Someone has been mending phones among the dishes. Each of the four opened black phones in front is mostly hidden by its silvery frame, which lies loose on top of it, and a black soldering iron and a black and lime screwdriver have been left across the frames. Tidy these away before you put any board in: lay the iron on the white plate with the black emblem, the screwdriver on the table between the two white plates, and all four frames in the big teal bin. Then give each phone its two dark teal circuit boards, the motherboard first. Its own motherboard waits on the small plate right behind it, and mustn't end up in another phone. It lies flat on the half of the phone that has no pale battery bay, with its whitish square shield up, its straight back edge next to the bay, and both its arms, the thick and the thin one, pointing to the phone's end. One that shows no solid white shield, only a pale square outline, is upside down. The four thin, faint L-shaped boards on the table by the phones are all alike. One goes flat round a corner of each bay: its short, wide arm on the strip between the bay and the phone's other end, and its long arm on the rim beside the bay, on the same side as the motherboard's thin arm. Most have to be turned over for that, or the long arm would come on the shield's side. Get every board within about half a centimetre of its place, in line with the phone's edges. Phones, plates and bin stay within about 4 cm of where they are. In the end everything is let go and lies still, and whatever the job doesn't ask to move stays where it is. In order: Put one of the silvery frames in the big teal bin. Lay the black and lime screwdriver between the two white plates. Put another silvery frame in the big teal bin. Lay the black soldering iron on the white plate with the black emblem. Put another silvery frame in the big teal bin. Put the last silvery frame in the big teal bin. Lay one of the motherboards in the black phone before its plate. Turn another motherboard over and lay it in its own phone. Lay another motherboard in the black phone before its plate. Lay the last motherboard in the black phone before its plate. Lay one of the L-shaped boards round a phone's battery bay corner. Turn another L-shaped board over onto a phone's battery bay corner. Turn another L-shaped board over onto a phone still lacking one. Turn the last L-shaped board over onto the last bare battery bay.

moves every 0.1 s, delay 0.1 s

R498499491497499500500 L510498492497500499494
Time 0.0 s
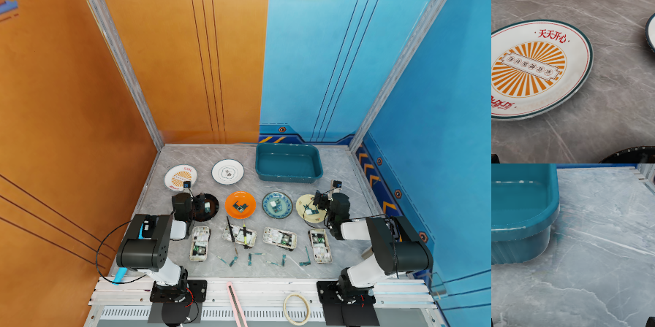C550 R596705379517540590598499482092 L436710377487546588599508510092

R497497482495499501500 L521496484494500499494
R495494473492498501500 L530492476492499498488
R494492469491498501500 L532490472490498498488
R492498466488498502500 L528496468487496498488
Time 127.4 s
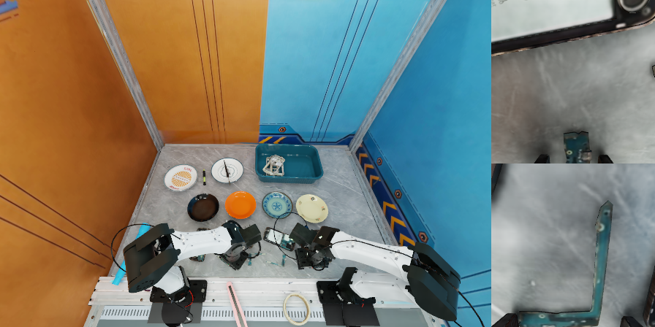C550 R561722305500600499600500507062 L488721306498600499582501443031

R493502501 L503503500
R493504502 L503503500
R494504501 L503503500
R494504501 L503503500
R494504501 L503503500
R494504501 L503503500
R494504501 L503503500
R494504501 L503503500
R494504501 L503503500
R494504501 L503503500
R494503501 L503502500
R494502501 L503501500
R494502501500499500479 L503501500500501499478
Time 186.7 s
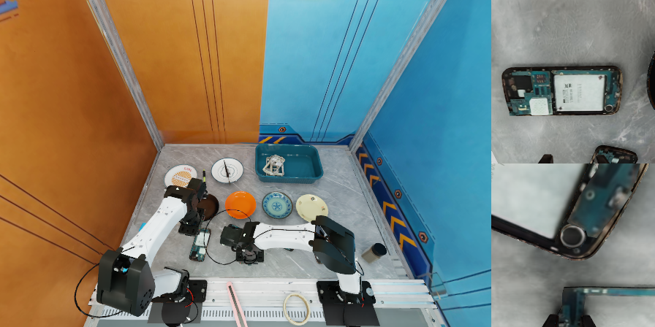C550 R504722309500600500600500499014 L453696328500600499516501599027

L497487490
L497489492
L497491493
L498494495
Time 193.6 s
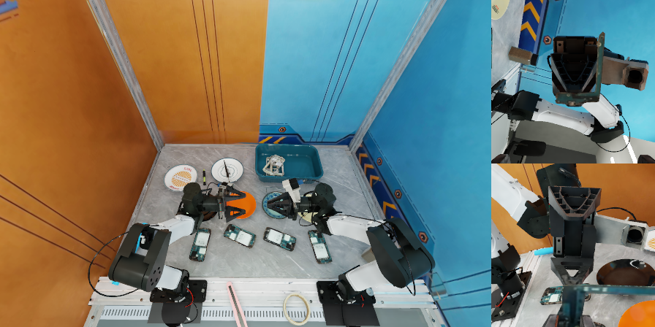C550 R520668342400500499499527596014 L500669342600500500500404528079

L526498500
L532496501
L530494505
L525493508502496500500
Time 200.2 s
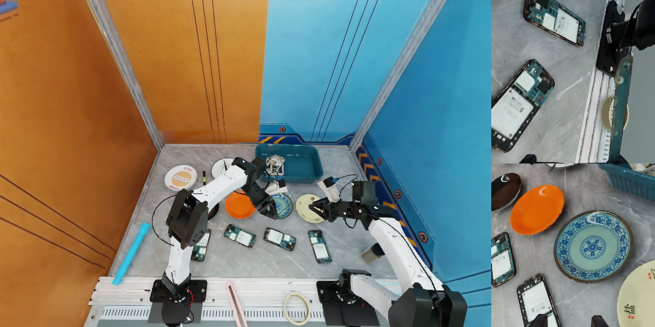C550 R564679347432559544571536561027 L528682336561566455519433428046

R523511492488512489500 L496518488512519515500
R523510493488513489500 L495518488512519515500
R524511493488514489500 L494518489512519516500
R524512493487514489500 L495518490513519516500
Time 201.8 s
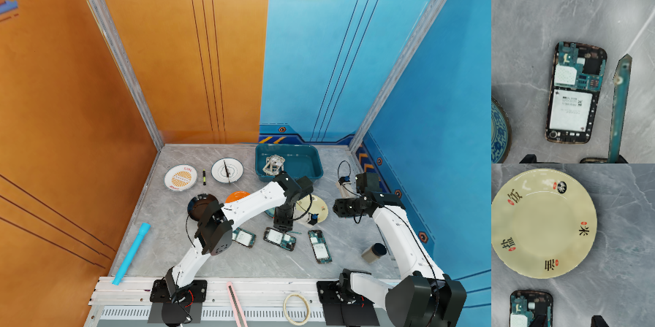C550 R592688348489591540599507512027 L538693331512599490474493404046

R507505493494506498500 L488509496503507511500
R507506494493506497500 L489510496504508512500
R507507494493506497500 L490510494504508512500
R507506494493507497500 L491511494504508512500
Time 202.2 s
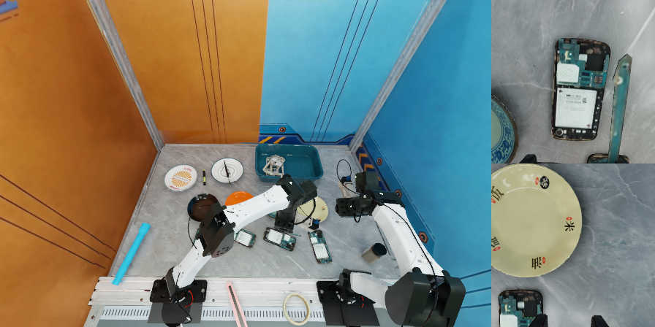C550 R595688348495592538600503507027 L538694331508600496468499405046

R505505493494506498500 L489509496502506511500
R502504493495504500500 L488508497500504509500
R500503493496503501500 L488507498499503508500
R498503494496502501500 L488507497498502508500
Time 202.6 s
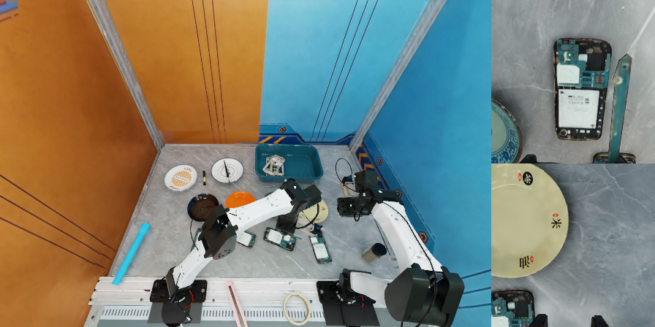C550 R597689348499593536600500502027 L539695330504600500464502407046

R498503494497501501500 L488507497498502508500
R498503494497501501500 L488506496497502507500
R498503494497501501500 L489506496497501507500
R498503496 L491503496498501506500
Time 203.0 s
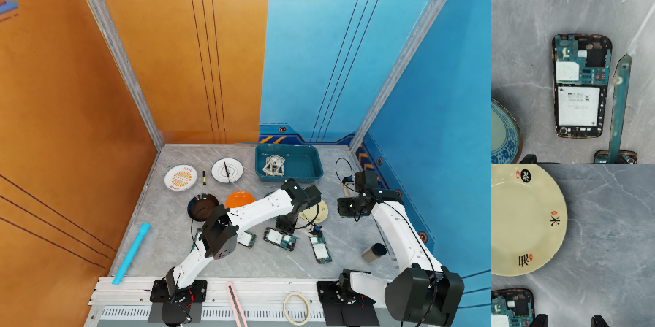C550 R597689347499594534600500501027 L538696330502600500462501407046

R499502497 L493501498499500504500
L496500498
L498500499
hold
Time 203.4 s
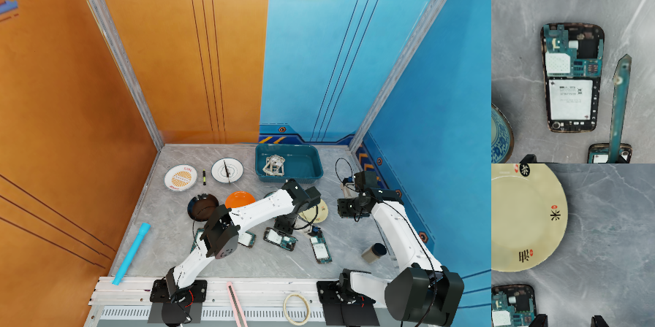C550 R597690346499594533600501500027 L536697329497600499462498408046

hold
hold
L495506502500501499500
L489512504
L480521508500503499500
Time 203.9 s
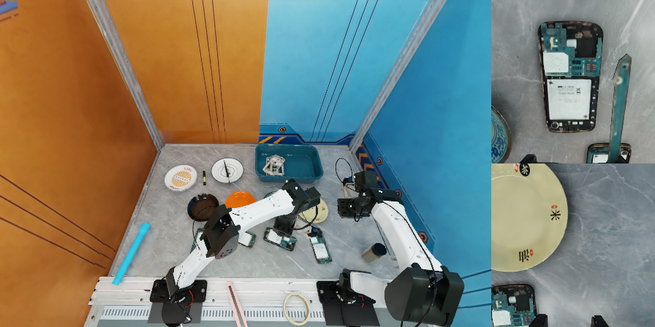C550 R597690346499594533600501500027 L535699329495600498462496408046

L477518513501504496500
L479512518503504492500
L490502517504503491500
L499504513504503491500
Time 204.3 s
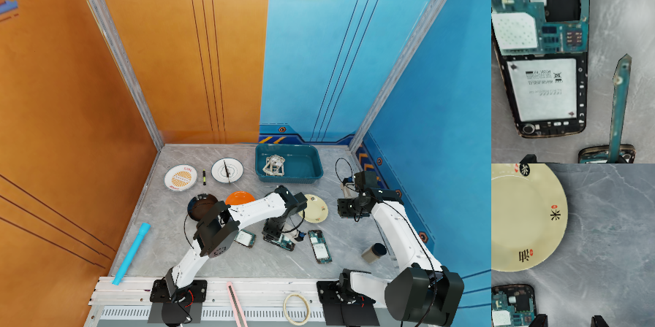C550 R597690346499594533600501500027 L525709330490599495459491409046

L504506509504503492500
L500509506503502494500
L499507507503501494500
L500503508503501494500
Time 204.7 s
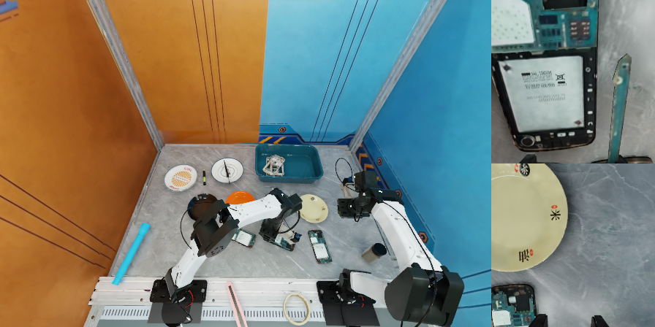C550 R597690346499594533600501500027 L524715331492600496456493410046

L501500508503500494500
L501498508503500494500
L500498507503500495500
L499499506502500495500
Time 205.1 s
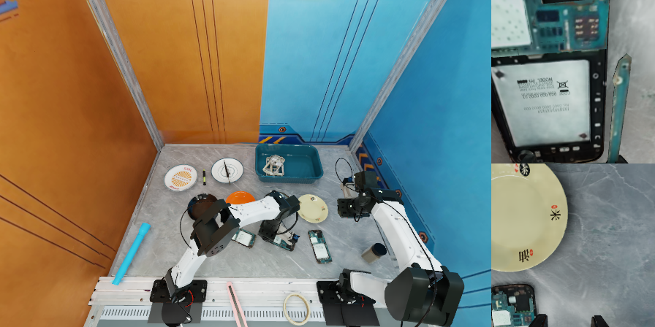C550 R597690346499594533600501500027 L523718332493600496456494411046

L499498506502500495500
L499496505502499495500
L499494505502499496500
L500494505502499496500
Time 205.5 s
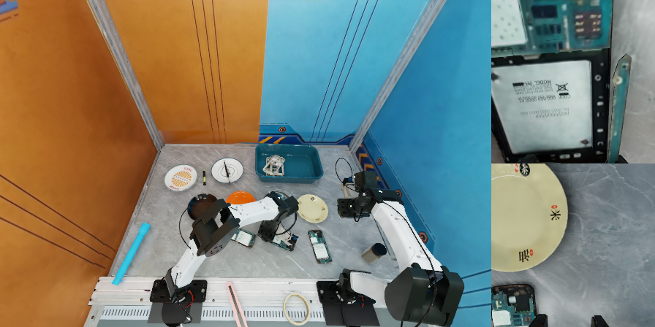C550 R597690346499594533600501500027 L523720332494600497455495411046

L499494505502499496500
L499494505502499496500
L500494505502499497500
L500494504501499497500
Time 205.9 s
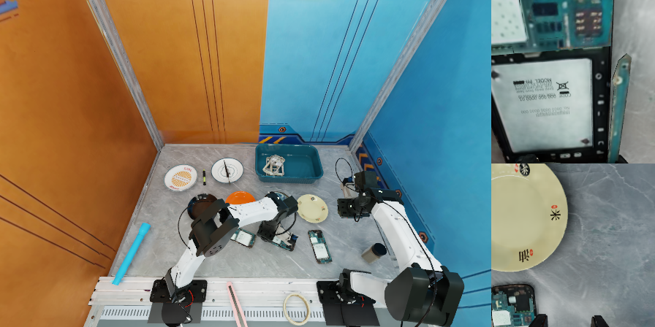C550 R597690346499594533600501500027 L522720333496600498455496411046

L501494503
L501495501
L501497499
hold
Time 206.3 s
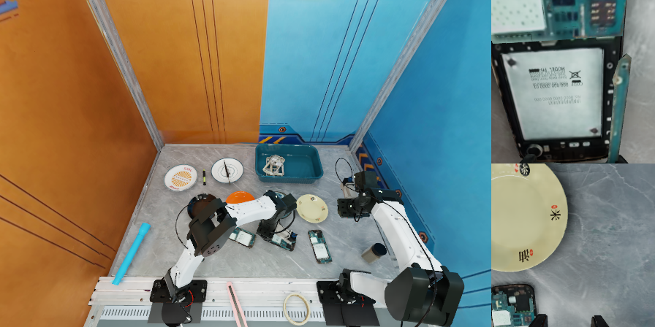C550 R597690346499594533600501500027 L523718334498600499456498410046

L500501498
L500501498
L500501498
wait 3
L500503499500500500506
L500506500
L500506500
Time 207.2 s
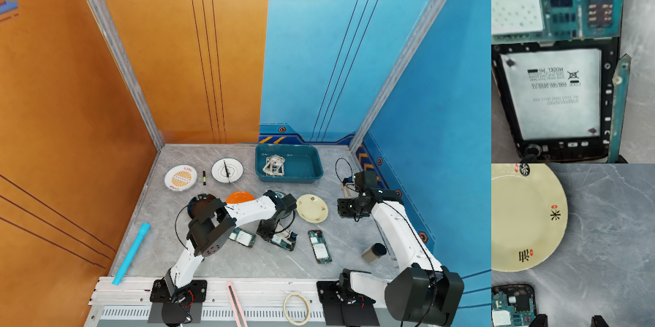C550 R597690346499594533600501500027 L522718334498600498456498410046

L501504501
L502502501
L502501502
L502501501500500500514
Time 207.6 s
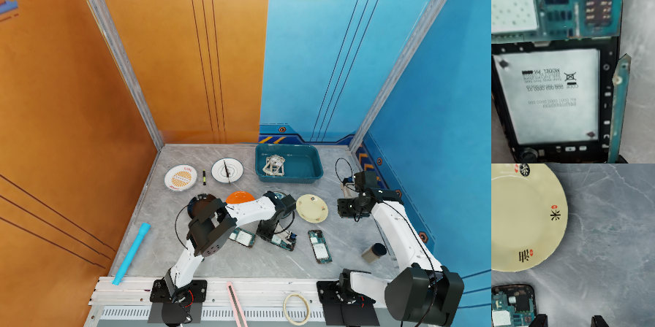C550 R597690346499594533600501500027 L522719333498600499456498410046

L501501501500500500513
L501501501500500500508
L501501501
hold
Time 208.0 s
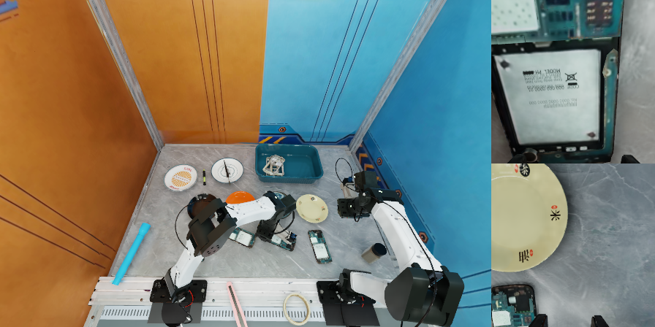C550 R597690346499594533600501500027 L522719333498600499456498410059

hold
L501496501
L501490501
L504476500
L506464497
L515457492
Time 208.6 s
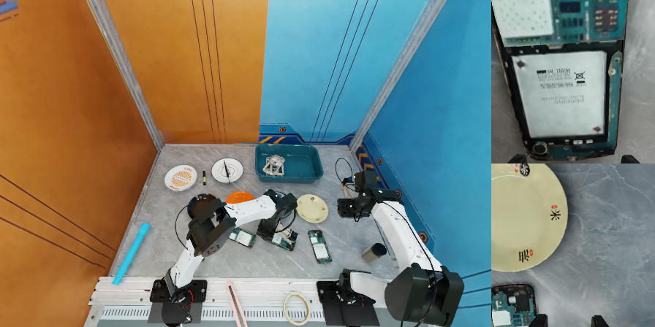C550 R597690346499594533600501500027 L524716335500600500456499410059

L522456486498500503500
L527460480497499504500
L526469476496499507500
L509488479495497509500
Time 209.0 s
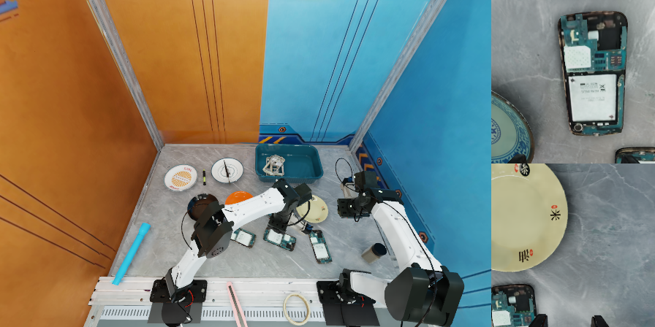C550 R597690346499594533600501500027 L536698334506600503453506412059

L494500485495496510500
L485508490495496510500
L488508495496497508500
L493507498498497505500
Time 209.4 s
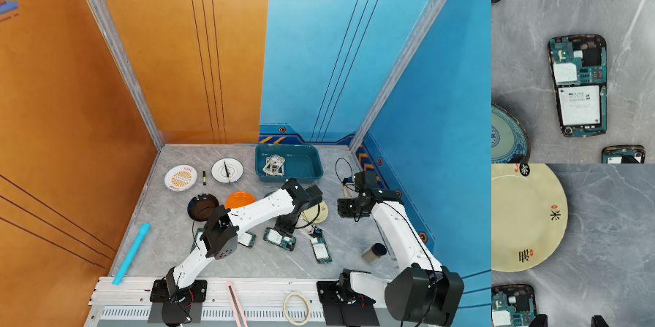C550 R597690346499594533600501500027 L538695330502600501453501412059

L495506499498497504500
L497505499499498503500
L498505500
L499502500
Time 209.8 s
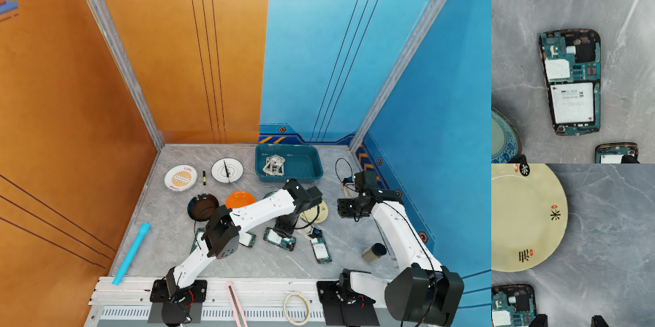C550 R597690346499594533600501500027 L537696329498600499455498411059

hold
hold
hold
hold
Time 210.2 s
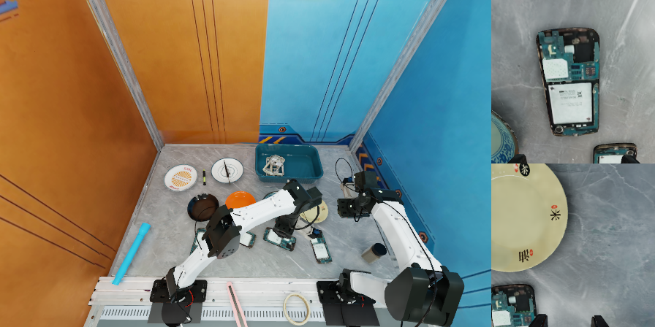C550 R597690346499594533600501500027 L537697329497600498455497411059

hold
hold
hold
hold
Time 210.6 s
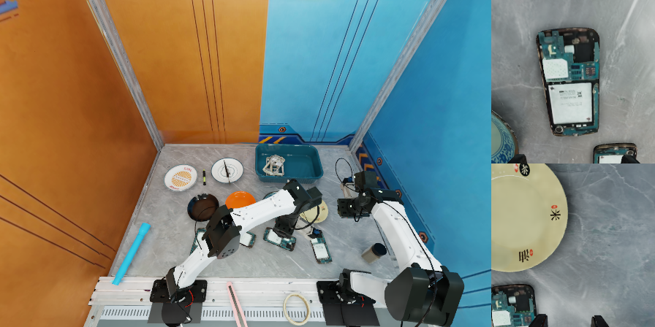C550 R597690346499594533600501500027 L537697329497600498455497411059

hold
hold
hold
hold
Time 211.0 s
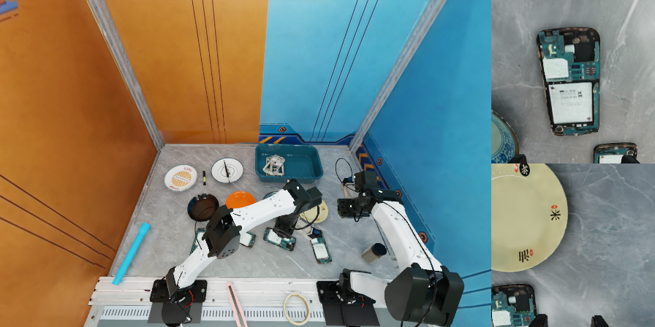C550 R597690346499594533600501500027 L537697329497600499455498411059

hold
hold
hold
hold
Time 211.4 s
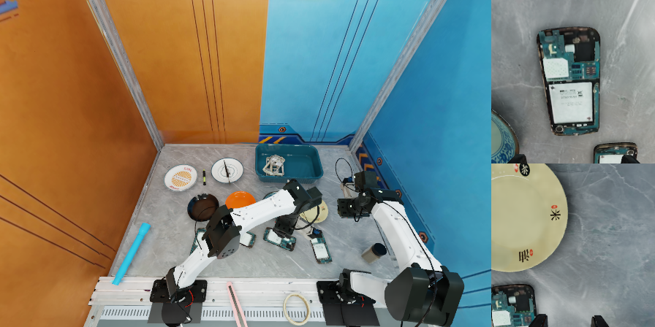C550 R597690346499594533600501500027 L537697329497600499455498411059

done
